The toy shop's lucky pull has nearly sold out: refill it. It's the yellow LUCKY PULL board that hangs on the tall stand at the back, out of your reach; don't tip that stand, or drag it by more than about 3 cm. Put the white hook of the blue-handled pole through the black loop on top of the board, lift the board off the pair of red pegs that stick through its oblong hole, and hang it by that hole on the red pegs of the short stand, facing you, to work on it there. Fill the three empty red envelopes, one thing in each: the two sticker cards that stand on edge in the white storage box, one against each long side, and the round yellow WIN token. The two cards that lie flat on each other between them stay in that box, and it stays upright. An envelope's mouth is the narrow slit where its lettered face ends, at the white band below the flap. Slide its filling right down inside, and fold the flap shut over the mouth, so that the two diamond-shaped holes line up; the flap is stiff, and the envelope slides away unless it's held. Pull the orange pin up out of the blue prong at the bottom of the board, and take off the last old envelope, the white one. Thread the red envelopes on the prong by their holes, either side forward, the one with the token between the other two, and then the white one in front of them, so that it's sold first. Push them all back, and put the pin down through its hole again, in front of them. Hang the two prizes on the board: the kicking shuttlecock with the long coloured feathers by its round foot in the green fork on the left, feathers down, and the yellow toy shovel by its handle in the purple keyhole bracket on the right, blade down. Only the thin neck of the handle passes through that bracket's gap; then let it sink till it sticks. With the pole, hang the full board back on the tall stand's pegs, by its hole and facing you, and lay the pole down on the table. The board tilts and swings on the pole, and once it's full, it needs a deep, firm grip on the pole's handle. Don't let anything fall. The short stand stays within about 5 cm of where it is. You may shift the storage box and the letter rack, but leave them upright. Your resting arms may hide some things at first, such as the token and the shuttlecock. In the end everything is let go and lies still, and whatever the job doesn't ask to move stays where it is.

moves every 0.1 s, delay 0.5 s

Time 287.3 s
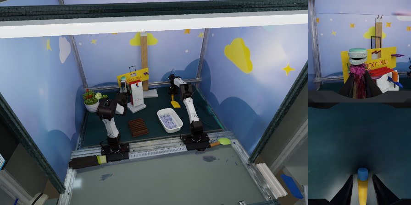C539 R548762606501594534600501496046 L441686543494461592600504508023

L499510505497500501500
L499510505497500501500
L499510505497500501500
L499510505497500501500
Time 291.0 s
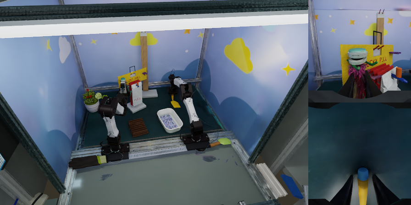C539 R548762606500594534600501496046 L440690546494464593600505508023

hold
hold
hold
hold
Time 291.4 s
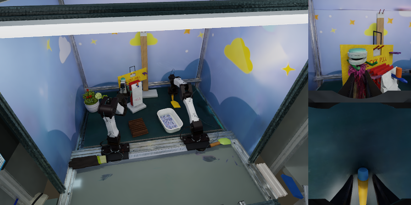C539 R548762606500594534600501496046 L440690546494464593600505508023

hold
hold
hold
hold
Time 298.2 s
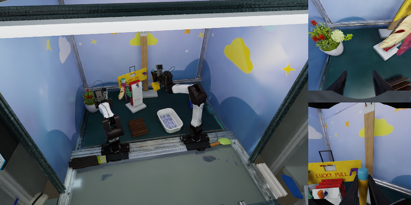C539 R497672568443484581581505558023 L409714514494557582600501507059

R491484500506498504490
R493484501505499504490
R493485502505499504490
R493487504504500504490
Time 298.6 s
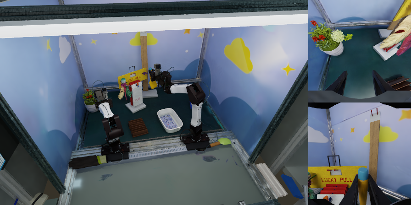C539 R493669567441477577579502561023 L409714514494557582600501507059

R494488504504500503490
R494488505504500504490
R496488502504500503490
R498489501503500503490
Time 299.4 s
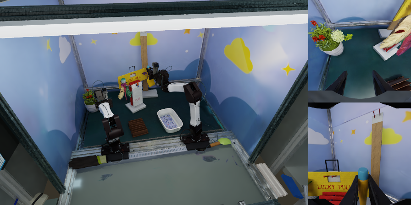C539 R488666571441474576579502562023 L409714514494557582600501507059

R499491498503500503490
R500494499502500502490
R499496499
R499498499
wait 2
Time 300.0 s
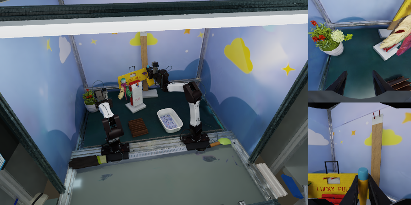C539 R488665572441472576579502562023 L409714514494557582600501507059

R499502499
R499502499
R499502499
hold
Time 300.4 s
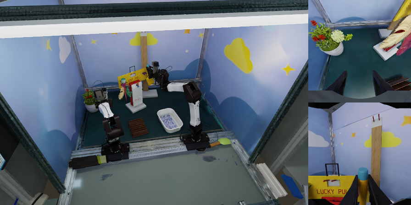C539 R488663572441470575579502562023 L409714514494557582600501507059

hold
hold
hold
hold
hold
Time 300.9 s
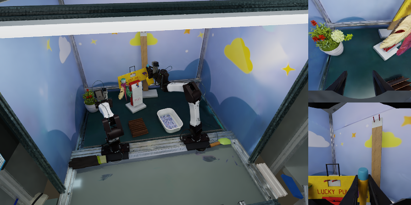C539 R488663571441470575578502562023 L409714514494557582600501507059

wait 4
R498501501503500499490
R496501501506500498490
R493502505504500499490
R490503510
R490499511
R491492509
R493489507
R493489507
R494489507503499501490
R494488507504499502490
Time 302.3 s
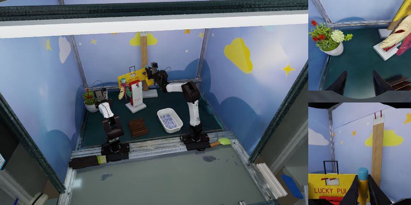C539 R486667574441470575579500562023 L409714514494557582600501507059

R496497506503500501490
R497505505
R499511503
R500513502
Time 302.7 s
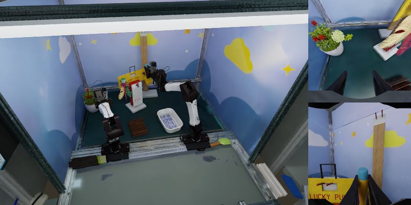C539 R483665576441468574579500562023 L409714514494557582600501507059

R501516501
R501516501
R500515501
R499515503
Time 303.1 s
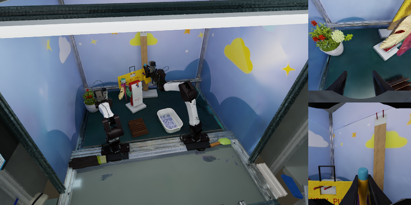C539 R482665578441466574578500562023 L409714514494557582600501507059

R499514503500500499490
R499514503499500498490
R499516504
R499517504498501497490
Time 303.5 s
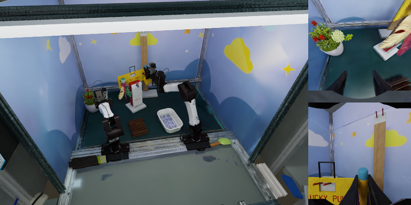C539 R482668577442465574578500562023 L409714514494557582600501507059

R499517504498501497490
R499516504498501497490
R499516504498501497490
R499516504498500497490
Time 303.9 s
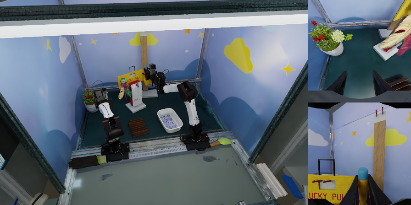C539 R482670578442465573578500562023 L409714514494557582600501507059

R498516504497500497490
R498516505497500497490
R498515505497501497490
R498514505497501497490
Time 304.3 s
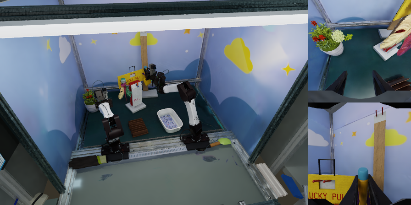C539 R482670577442464573578500562023 L409714514494557582600501507059

R498513504497500497490
R498511503497500497490
R498510503498500497490
R498510502498500497490
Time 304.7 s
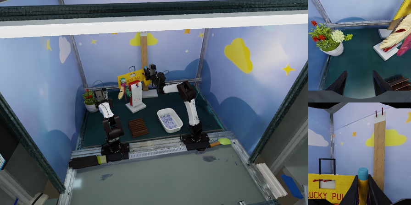C539 R482670577442464573578500562023 L409714514494557582600501507059

R498509502498500497490
R498509502498500497490
R498508502498500497490
R498507502
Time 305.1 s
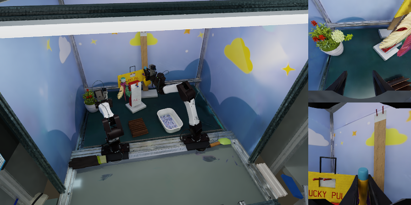C539 R482671577442464573578500562023 L409714514494557582600501507059

R498506501
R498506501
R499506501
R499506502
R499505501
R499505501
R499505501
R499505501
R499505501
R499505501
R499505501
R499504501
R499505501
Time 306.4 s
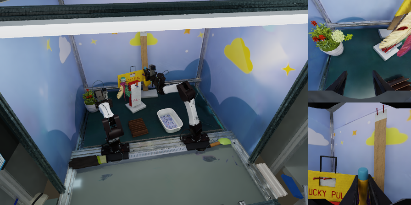C539 R482672577442465573578500563023 L409714514494557582600501507059

R499504501
R499504501
R499504501
R499504501
R499504501
R499504501
R499504501
R499504501
R499504501
R499499501
R499495501498500499490
R500492500
R500488500
R501485499
R502482498
R503479497
R504476497
R504473497503501503490
R504471497504501504490
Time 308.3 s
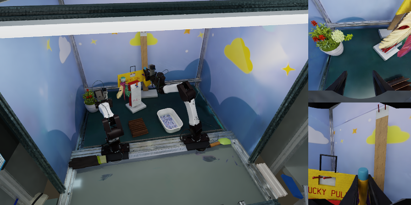C539 R481672578440468574578499563023 L409714514494557582600501507059

R504471497504501505490
R505471496505501506490
R505471496505501506490
R505471495505501506490
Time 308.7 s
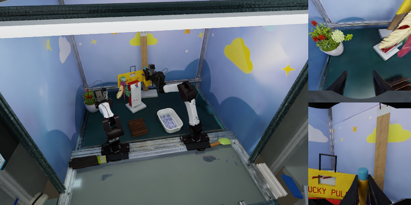C539 R481672578440471574578499563023 L409714514494557582600501507059

R505471495506501506490
R505471495506501506490
R506471496506501507490
R506472495506500507490
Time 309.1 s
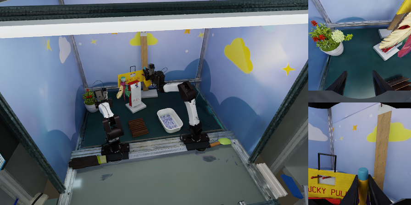C539 R480672578439473575578498563023 L409714514494557582600501507059

R505473495505500506490
R505474495505500506490
R505475495505500506490
R505476495505500507490
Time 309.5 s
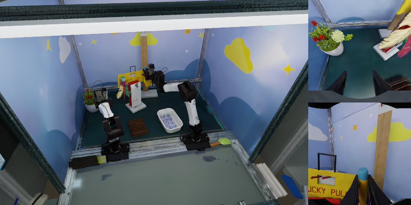C539 R480672578439474575578498563023 L409714514494557582600501507059

R505476495505500507490
R505477495505500507490
R506477495505500507490
R505479495505500507490
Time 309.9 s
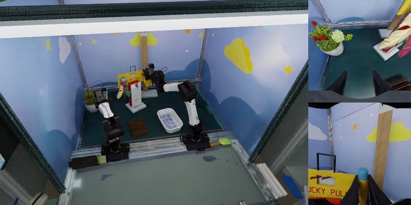C539 R480672579439474575578497562023 L409714514494557582600501507059

R504481495504499506490
R503489496502499504490
R501498498
R500503499
R499506500
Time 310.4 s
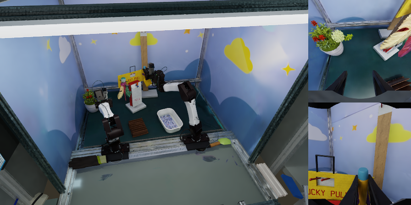C539 R481670579440472575579497562023 L409714514494557582600501507059

R498507500
R498507500
R499507501
R499507501
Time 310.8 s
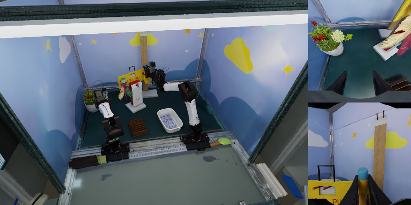C539 R482665578442466574579499562023 L409714514494557582600501507059

R499507501
R499507501
R499507501
R499506501
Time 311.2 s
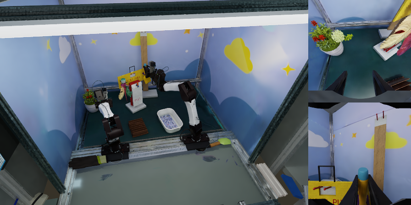C539 R482665577442465574579499562023 L409714514494557582600501507059

R499505501
R499503501
hold
hold
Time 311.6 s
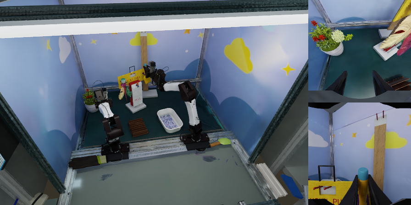C539 R482665577442466574579499562023 L409714514494557582600501507059

hold
R498501503500499499490
R495502505
R494498505501499500490
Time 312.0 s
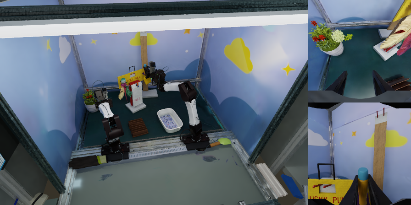C539 R482666578442467574579499562023 L409714514494557582600501507059

R493494505502498502490
R493499505502499502490
R493508505
R494517505
R495521505
R496518504
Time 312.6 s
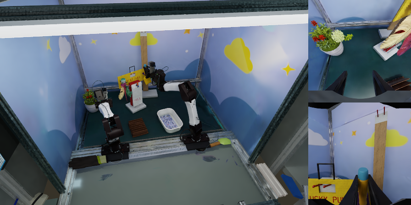C539 R482666578441468574579499562023 L409714514494557582600501507059

R495519504
R495518504
R496519504
R496521505
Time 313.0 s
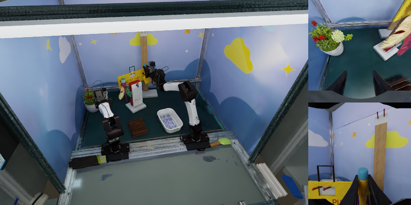C539 R481665578441467574578500562023 L409714514494557582600501507059

R496524506499500498490
R495526506498500497490
R494526506497500497490
R494523506498500497490
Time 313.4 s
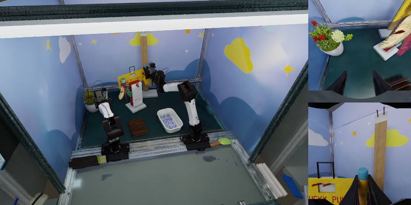C539 R481668578442466574578500562023 L409714514494557582600501507059

R494520506
R494519506
R494519506
R494519506
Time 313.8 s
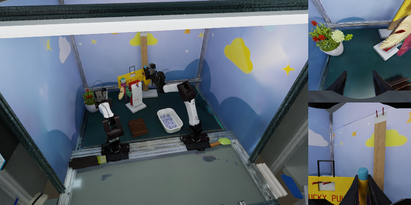C539 R482669578442465573579500562023 L409714514494557582600501507059

R495516505
R497508502
hold
hold
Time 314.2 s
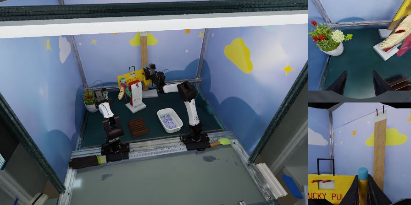C539 R482670578442466574579500562023 L409714514494557582600501507059

hold
hold
hold
hold
